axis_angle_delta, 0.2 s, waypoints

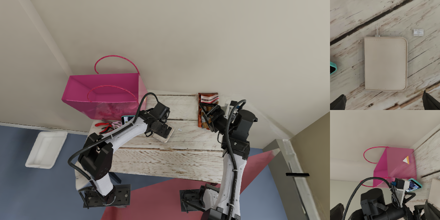R 313 -202 321, 77 60 -22, -1 -34 -94, 92. L 332 -5 103, 32 -20 -93, -47 -88 3, 91. Camera -108 -47 944, 56 2 -83, 4 -100 0

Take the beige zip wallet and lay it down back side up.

right position: 0.0 0.0 0.0
left position: -0.2 0.3 2.7; rotation: 0.02 -0.91 -0.41 3.6; gripper: 9.2
